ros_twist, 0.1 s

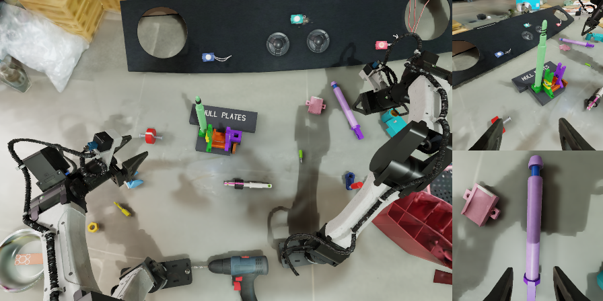R 412 -478 81, 28 18 -94, 16 -98 -14, 42. L 323 211 224, 58 -74 -34, -79 -62 0, 59. Camera 87 17 829, 30 -5 -95, -15 -99 0

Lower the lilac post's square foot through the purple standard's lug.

right_twist: {linear: {x: -0.005, y: 0.004, z: 0.000}, angular: {x: 0.00, y: 0.00, z: 0.00}}
right_gripper: {position: 0.042}
left_twist: {linear: {x: 0.000, y: 0.000, z: 0.000}, angular: {x: 0.00, y: 0.00, z: 0.00}}
left_gripper: {position: 0.060}
